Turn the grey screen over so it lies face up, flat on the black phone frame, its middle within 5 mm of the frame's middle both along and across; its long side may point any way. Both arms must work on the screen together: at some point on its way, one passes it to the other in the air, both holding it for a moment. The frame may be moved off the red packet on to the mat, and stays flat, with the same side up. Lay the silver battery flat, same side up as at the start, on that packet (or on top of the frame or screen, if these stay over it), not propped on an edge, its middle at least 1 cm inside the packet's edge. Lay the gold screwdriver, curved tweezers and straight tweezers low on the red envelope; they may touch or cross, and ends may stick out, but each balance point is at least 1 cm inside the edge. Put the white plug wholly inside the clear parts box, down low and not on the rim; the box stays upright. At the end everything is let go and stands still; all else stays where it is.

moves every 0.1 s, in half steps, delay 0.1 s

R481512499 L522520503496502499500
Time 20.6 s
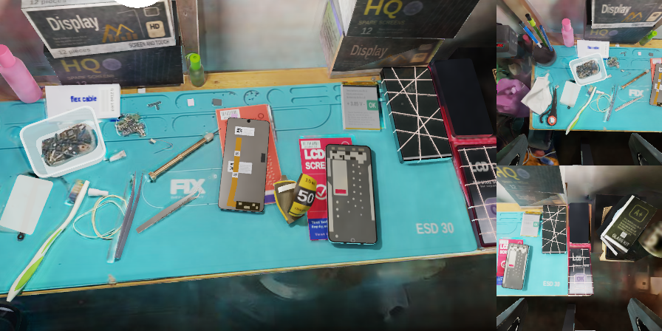C570 R606589304495588548600502508094 L428588286494588547599499513095

R463526497498502499500 L543542508493504500500
R462524495 L545544509493504500500
R453522497503506499500 L545546509494500501500
R450522499506510499500 L543542515496498502500
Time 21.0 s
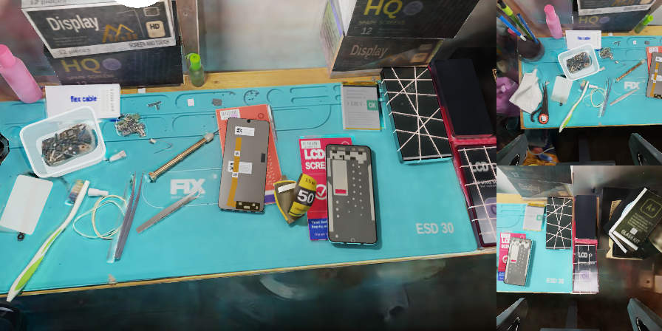C570 R600594303495590544599501510094 L436596286498591542600499508095

R438534498504510501500 L552552516496498502500
R454524500504512501500 L539538515
R459522503506514502500 L537540516499496502500
R453522504507516500500 L542540520499496502500
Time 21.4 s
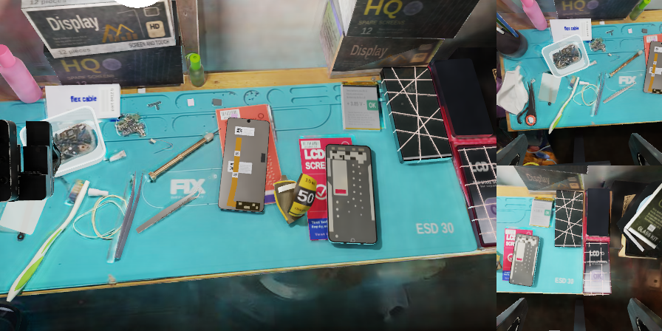C570 R590601302495590543600500510094 L444604288498593537600500505095

R438532501506514502500 L554554520494498501500
R453522501506512502500 L542544517
R456524504506514502500 L540546520494496501500
R452526506506516502500 L546548522494496501500
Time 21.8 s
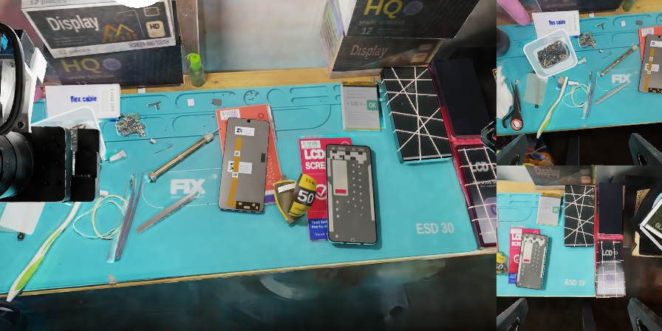C570 R581607300497591542600500508094 L452611289499594534600500503095

R437538503504514501500 L559558524492500502500
R453530504503512499500 L547550520493498500500
R454534507503514499500 L545548524494496501500
R449534506504514501500 L548546526494498501500
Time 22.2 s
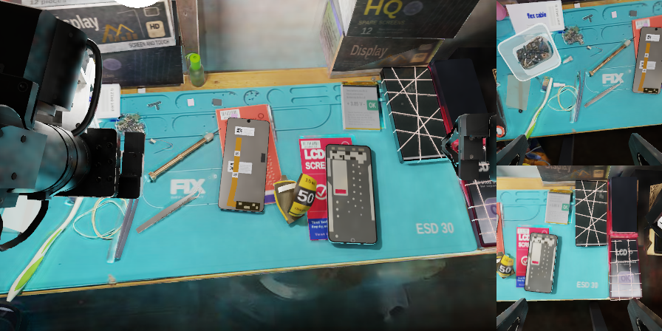C570 R572612300498591542600500506094 L461618292499596529600500500095

R436542502503512499500 L561554528492500502500
R452534503503512499500 L546546522492500502500
R452534506503514499500 L546544525492498502500
R451534505503514499500 L551540528494498501500
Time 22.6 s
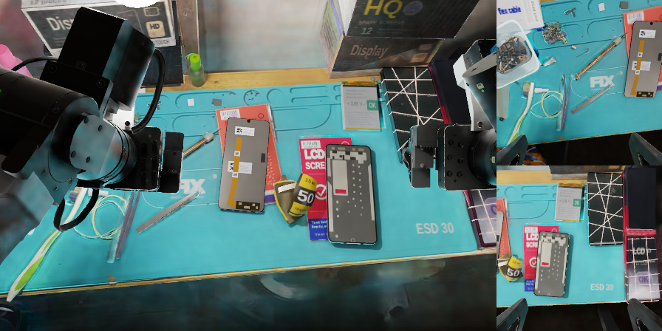C570 R563619299499591541600499504094 L470626295500597524600501498095

R437542503503512499500 L565544533492500502500
R453536501503510499500 L554532530
R463528504503512499500 L553528532496500499500
R471520504504512501500 L557526534496500499500
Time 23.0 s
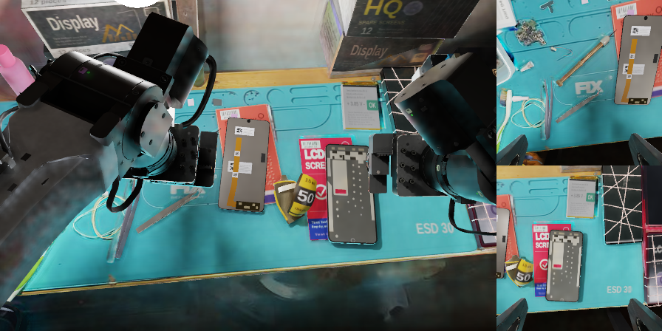C570 R554625298500592540600499502094 L479633298499598519600502495095

R464522502503510499500 L570534539493502500500
R471516504503508499500 L556532529493502500500
R484508506504506498500 L553536525491502499500
R493496507506506499500 L553534525491500499500
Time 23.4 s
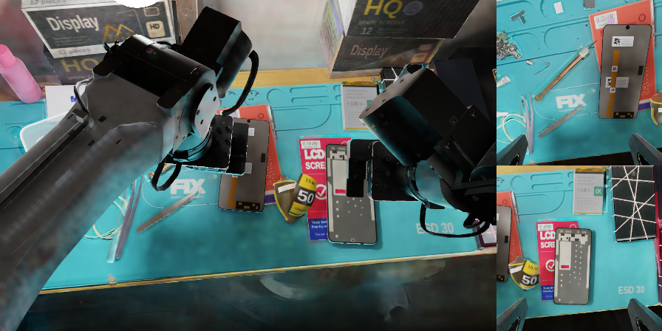C570 R550629298502592539600499499094 L488638304499599515600502493095

R498490506506504499500 L560536529491502499500
R497492505506502499500 L556538522488502499500
R497492505 L541538511487502501495
R497492505 L530532506490500500495
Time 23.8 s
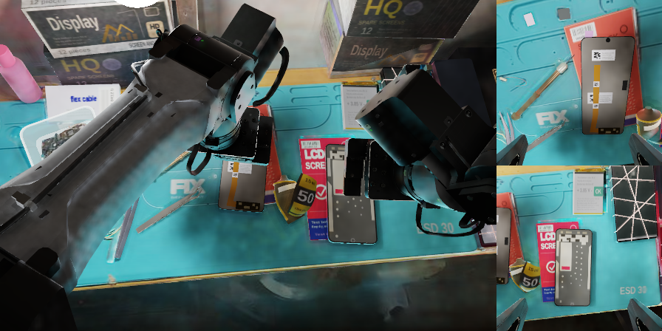C570 R550629298501592539600499499094 L497644309500599513600501490094

R499492504 L523528502490500500500
R499492504 L520526499490500500500
R499492504 L519524501492500502500
R498492503 L516522499492500502500
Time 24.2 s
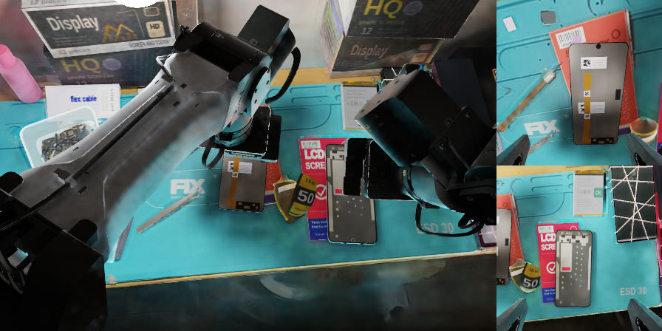C570 R550629298502592540600499499094 L500647311500599511599501490091

R499494502 L515522496492500502500
R498492503 L515522496492500502500
R499494502 L515522496492500502500
R499494502 L511518495492500502500
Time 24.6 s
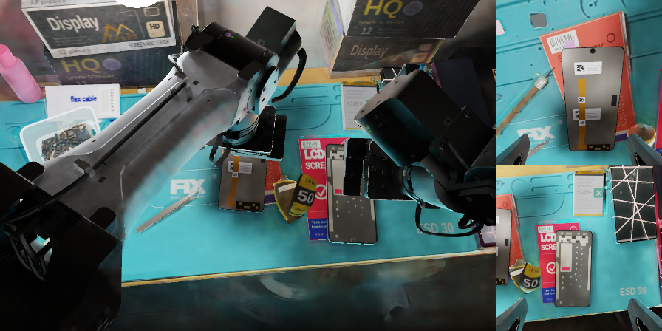C570 R550629298502592540600499499094 L501649312500600510599501489091

R498494503 L507514493492500502500
R498494503 L504510491492500502500
R499494504 L502508490493500503500
R499492504 L502510490493500503500
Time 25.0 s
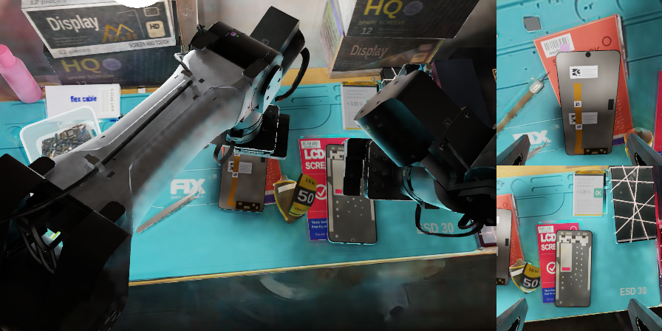C570 R549629298502592540600499499094 L502650313501600510599500489091

R499494502 L501510491493500503500
R498494503 L501510491493500503500
R499494504 L501510491493500503500
R501494503 L501510491493500503500
R498494503 L501512491493500503500
R501494503 L501510491494500501500
R499492504 L501506491
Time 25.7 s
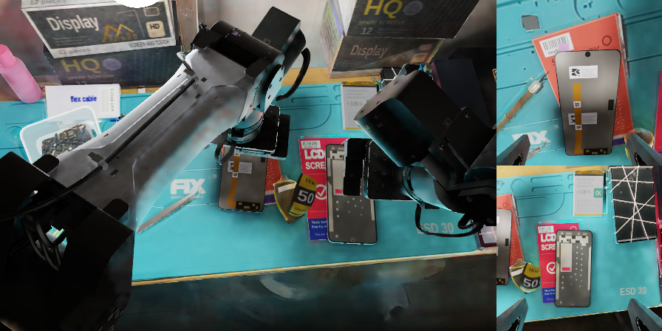C570 R549629298502592540600499499094 L502651312500600508599501489091

R499494502 L500504493
R499494502 L500502493
R499494504 L499502494
R499494504 L499502494
R501494503 L499502494
R501494503 L499502494
R501494503 L499502494
R501494503 L499502494
R501494503 L499502494
R499494502 L499502494
R499494502 L499502494
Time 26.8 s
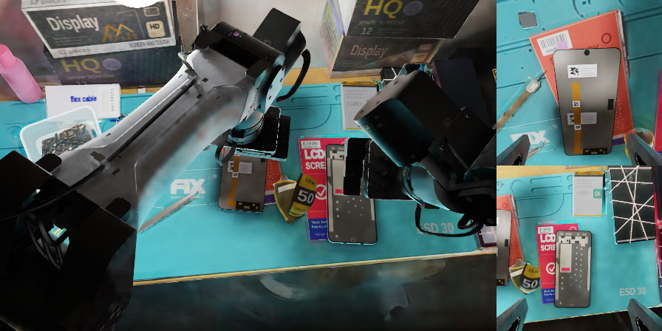C570 R550629298502591541600498498094 L503651312501600508599500489091

R499494502 L499502494
R499494502 L499502497
R499494502 L499502497
R499494502 L499502497
R499496502
hold
